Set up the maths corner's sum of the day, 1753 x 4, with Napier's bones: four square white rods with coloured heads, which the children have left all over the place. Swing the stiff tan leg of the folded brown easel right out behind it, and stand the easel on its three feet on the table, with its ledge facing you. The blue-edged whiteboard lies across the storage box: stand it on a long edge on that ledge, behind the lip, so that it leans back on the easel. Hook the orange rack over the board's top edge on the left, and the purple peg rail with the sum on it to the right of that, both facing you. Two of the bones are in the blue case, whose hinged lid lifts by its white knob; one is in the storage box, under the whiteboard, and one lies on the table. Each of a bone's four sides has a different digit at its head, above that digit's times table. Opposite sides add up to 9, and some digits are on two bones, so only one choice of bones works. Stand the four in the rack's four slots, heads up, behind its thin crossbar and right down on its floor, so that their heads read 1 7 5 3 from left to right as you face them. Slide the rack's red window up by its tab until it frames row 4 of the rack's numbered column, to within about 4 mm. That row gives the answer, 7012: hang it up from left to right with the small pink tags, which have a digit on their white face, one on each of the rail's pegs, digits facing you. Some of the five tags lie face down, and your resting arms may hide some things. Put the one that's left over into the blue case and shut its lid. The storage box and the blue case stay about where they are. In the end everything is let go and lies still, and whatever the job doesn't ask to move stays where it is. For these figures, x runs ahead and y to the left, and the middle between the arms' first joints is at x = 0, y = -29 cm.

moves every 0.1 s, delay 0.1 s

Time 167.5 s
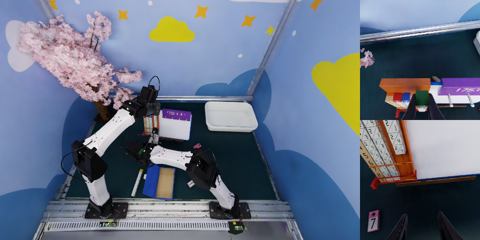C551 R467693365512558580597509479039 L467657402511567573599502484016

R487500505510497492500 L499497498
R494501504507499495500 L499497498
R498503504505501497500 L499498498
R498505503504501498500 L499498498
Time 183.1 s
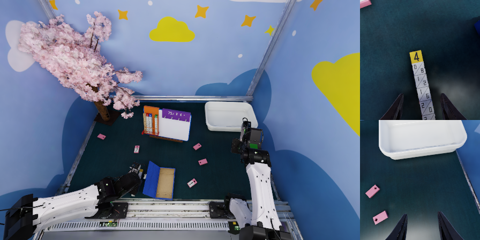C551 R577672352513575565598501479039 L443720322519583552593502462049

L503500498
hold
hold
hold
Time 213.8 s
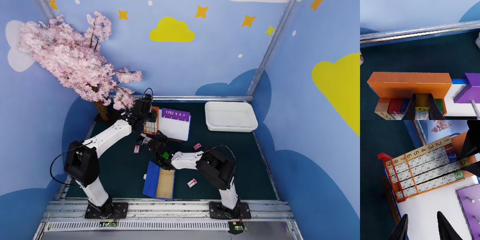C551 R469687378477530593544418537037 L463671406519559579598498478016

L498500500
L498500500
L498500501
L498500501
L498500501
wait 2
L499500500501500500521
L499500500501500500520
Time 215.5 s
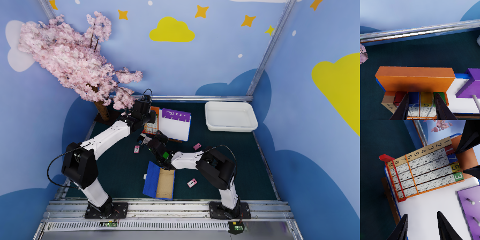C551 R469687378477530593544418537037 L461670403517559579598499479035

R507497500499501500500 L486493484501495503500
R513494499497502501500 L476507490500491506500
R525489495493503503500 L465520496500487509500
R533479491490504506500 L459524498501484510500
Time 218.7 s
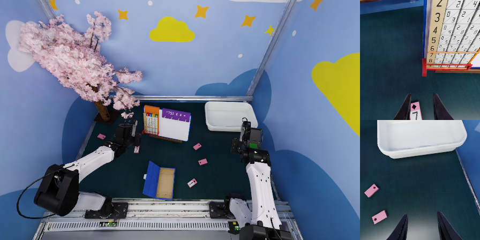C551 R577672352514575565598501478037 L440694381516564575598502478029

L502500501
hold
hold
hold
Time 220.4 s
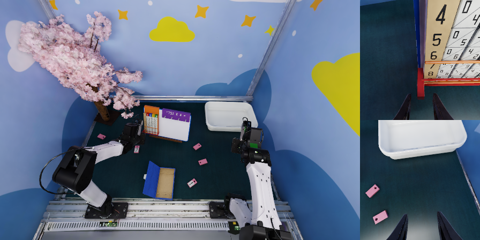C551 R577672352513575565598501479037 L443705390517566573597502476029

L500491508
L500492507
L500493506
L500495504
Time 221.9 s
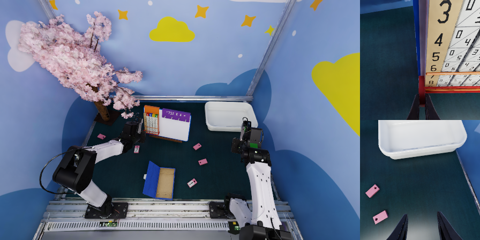C551 R577672352513575565598501479037 L444703392517563575597502476008

L499501499499500500492
L500493501
L501485503
L502477505
L502473506
L501470505
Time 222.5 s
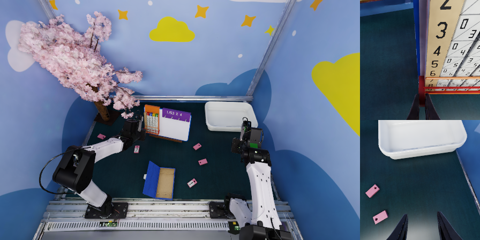C551 R577672352513575565598501479037 L444699394517564575597502476008

L501468505
L501469504
L500471503
L500478502
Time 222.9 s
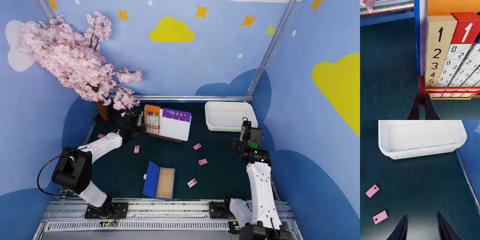C551 R577672352513575565598501479037 L445691397516564575597503476008

L500483501
L500486500
L500487500
L500490499
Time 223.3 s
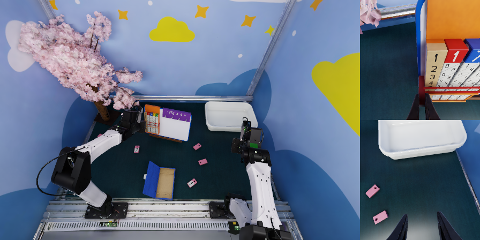C551 R577672352513575565598501479037 L446686398516564575597503476008

L499492499
L499495498
L499495498
L499495498
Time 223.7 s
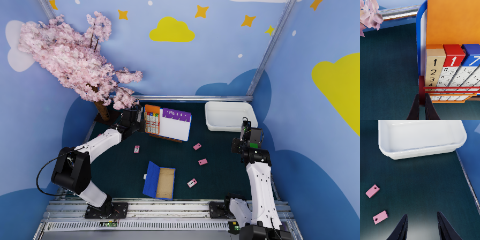C551 R577672352513575565598501479037 L446685398516565575597503476008

L499495498
L499495498
L500495498
L500495499
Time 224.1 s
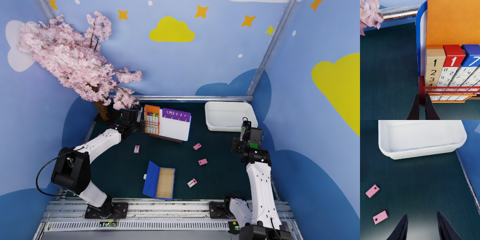C551 R577672352513575565598501479037 L445685398516565574597502476008

L501496500
L501497500
L501497500
L501497500
hold
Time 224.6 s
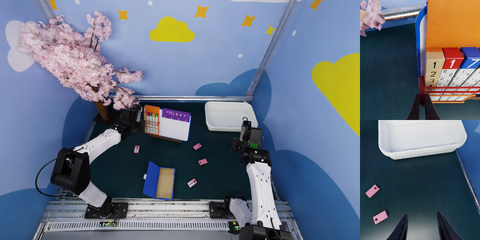C551 R577672352513575565598501479037 L445684398516565575597502477008

hold
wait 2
L500500500501500500516
L500500500501500500516
L500501500501500500513
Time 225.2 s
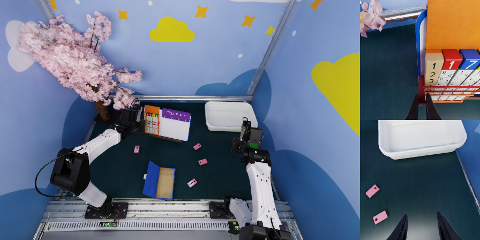C551 R577672352513575565598501479037 L445684398517564575597502476017

L499502500
L499504500
L499505499
L497499491
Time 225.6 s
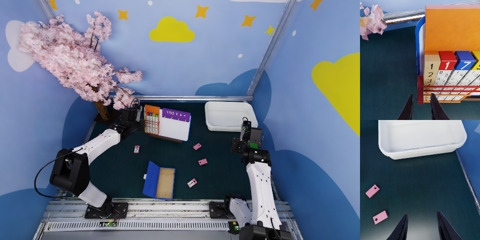C551 R577672352513575565598501479037 L446683398517563576597502476023

L495492484
L494487478498500501500
L494488475497500501500
L491508466488498503509
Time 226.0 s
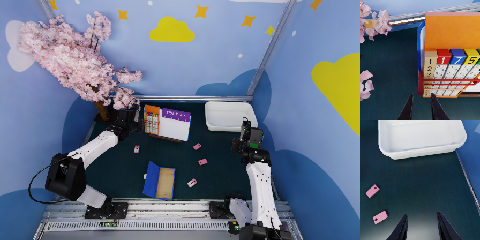C551 R577672352513575565598501479037 L444678395518561577597502476023

L489529458480497504509
L484551447471492505522
L478565438465488506518
L475572439463484505517
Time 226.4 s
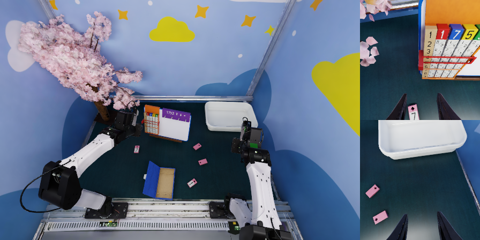C551 R577672352513575565598501479037 L442683384515572568598500479045

L474574443464481505509
L478563455470483504505
L481556463474485504500
L486537475482490503500
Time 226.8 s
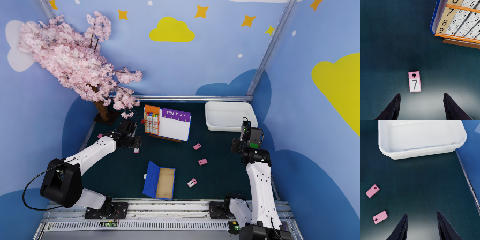C551 R577672352513575565598501479037 L436701370505589545600498493057

L490522483489493503500
L492514489493496503500
L493512490493497503500
L493511490494498503500
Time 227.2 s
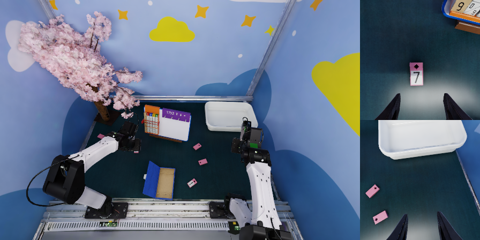C551 R577672352513575565598501479037 L435705367503592539600498498057

L493511491494498503500
L493510492494498503500
L494508494495498502500
L496504496497499502500
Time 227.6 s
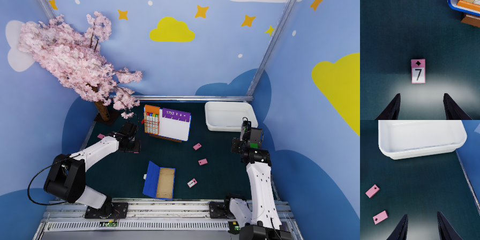C551 R577672352513575565598501479037 L434707365501594535600500499057

L498500499
L500499500
hold
L501499501
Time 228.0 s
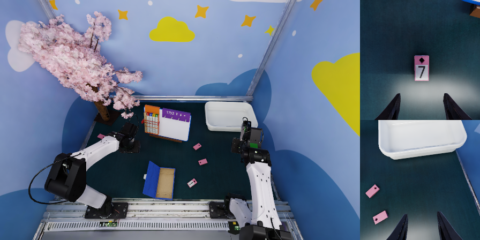C551 R577672352513575565598501479037 L433708364499594533600501500057

L502499501
L502499501
L501499501
L501499502
L501499502
L501499501
L500509506
L500520510
L500530513
L499535513
L499527512
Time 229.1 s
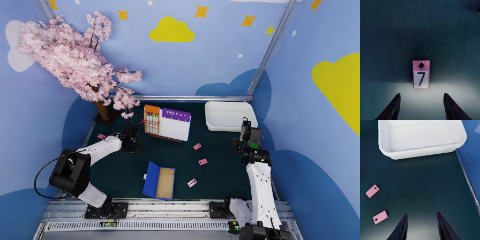C551 R577672352513575565598501479037 L433715366498595532600502501057

L501519512503501499500
L502509509503502499500
L501505506503502499500
L500503502
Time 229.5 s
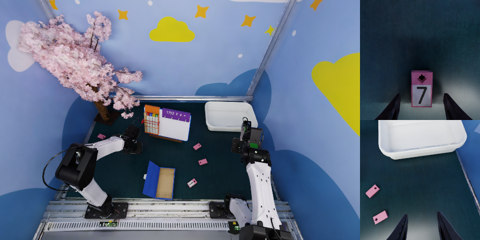C551 R577672352513575565598501479037 L434720369498594533600501501057

L499503500
L499503499
L499502499
L499502499
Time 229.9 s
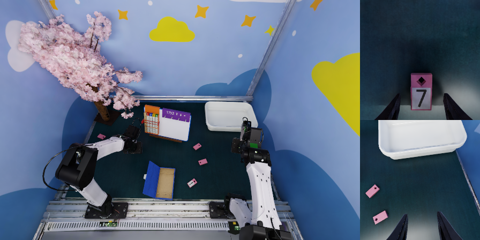C551 R577672352513575565598501479037 L433720370499594534600501500057

hold
hold
hold
hold
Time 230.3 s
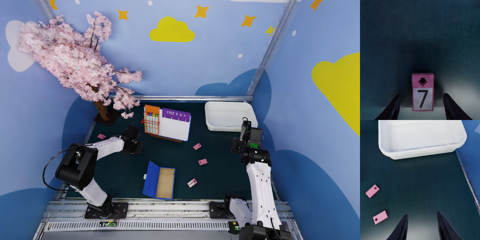C551 R577672352513575565598501479037 L433721370499594535600501500057

hold
hold
L500500500499499500460
L500500500499499500460
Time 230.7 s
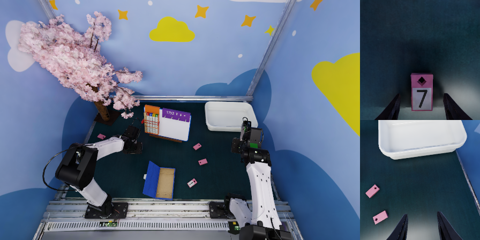C551 R577672352513575565598501479037 L433721369499594534600501499048

L500500500500499500462
L500500500500500500473
L500500500499500500473
L500500500500500500473
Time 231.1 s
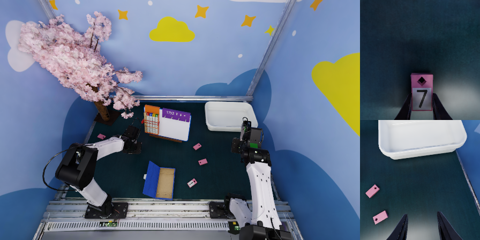C551 R577672352513575565598501479037 L433721369499594534600501499027

L500493500
L500487500
L500477500
L500467501
L501463502
L501466502
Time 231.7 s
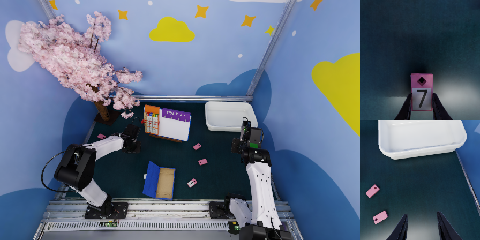C551 R577672352513575565598501479037 L433717369499594533600501499027

L500478499
L499487498
L500490499
L500490501
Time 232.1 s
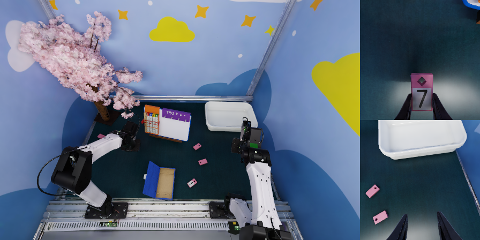C551 R577672352513575565598501479037 L433712369499595532600502499027

L501489503
L501489504
L501489504
L501492504
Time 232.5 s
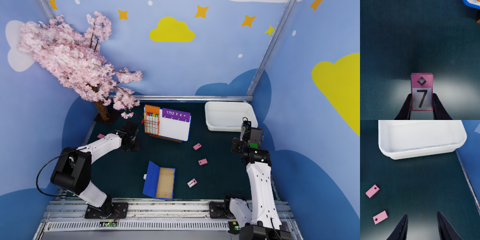C551 R577672352513575565598501479037 L433711369499594533600501499027

L501496502
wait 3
L500493502504500500490
L501485504508500499490
L504479508518501499490
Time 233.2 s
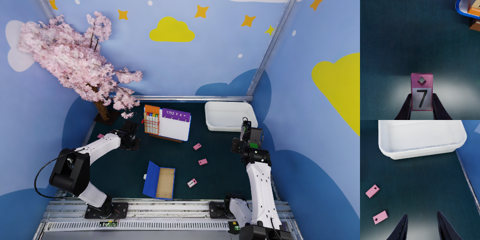C551 R577672352513575565598501479037 L433709370500594535600500500027

L507479511526502500490
L514481513532503502490
L521479518537504502490
L530471522541505501490
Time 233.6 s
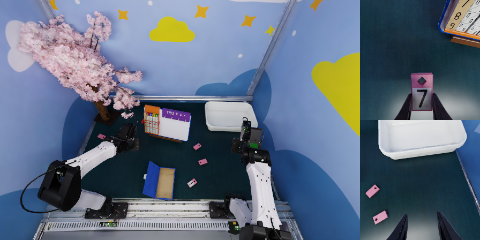C551 R577672352513575565598501479037 L436703370503583555600499496027

L534464524543505500490
L541455523545506499490
L545449521546506497490
L550442517546505494490
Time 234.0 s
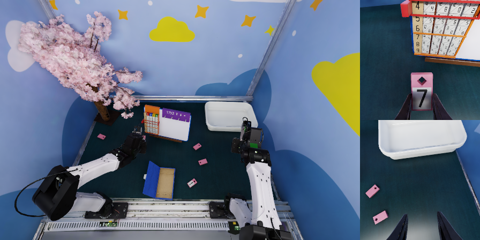C551 R577672352513575565598501479037 L449697373510558581599503485027

L553439515546505491490
L550444517541503490490
L545450519537502489490
L535459527530501489490
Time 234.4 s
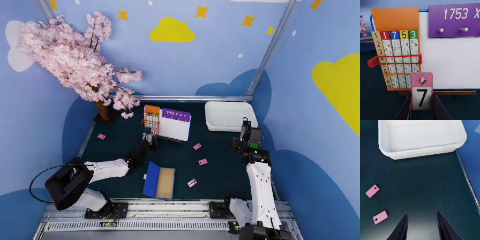C551 R577672352513575565598501479037 L467685377522524595597505477027

L531463534525500489490
L521471530518500491490
L513481523513500494490
L504489512508500496490
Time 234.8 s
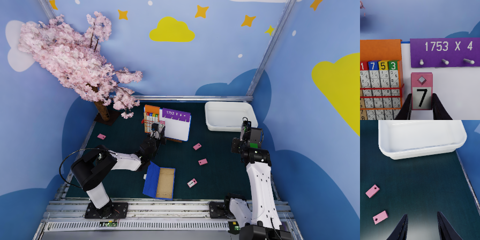C551 R577672352513575565598501479037 L477678386524503597597502476027

L502495506505500498490
L502498501503501499490
L503499500503501499490
L503500500
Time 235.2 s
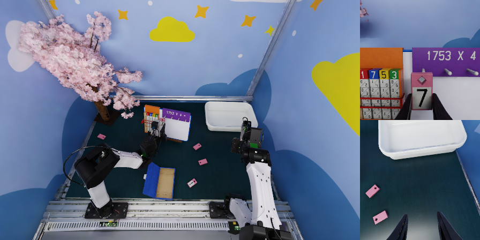C551 R577672352513575565598501479037 L477676388523500597597501477027

L502500501
L502501500
hold
hold
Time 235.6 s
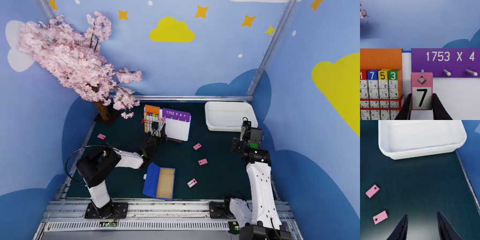C551 R577672352513575565598501479037 L477676389523498597597501477027

hold
L500503500
L500503500
L500503500
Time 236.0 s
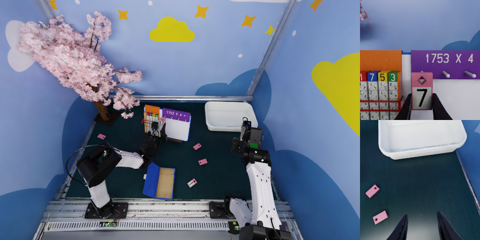C551 R577672352513575565598501479037 L478676389523496597597500477027

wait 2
L501503503
L502504506
L503504508500501500490
L503501510
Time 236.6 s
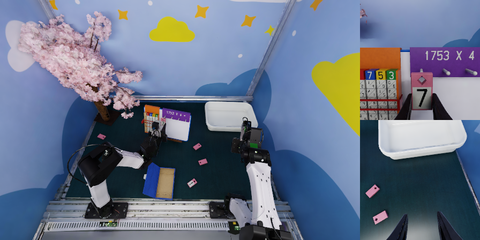C551 R577672352513575565598501479037 L478677389524497597597501476027

L502498507
L502496504
L501495502
L500496502
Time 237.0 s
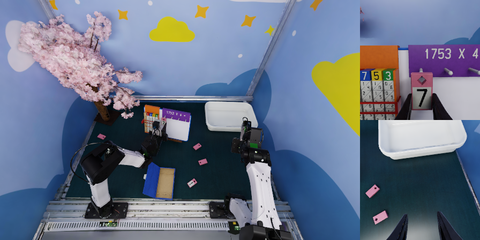C551 R577672352513575565598501479037 L479678391524498597597501476027

L500496502
L500496502
L500496501
L500497501
hold
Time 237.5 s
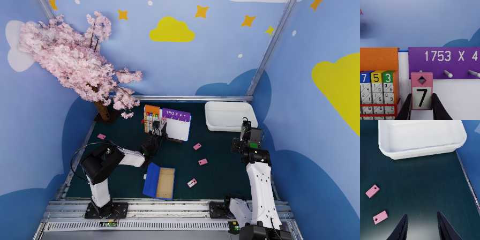C551 R577672352513575565598501479038 L479678391524497597597501476027

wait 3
L500500501
L501501503500501500490
L501501504
L501502504
L502502504
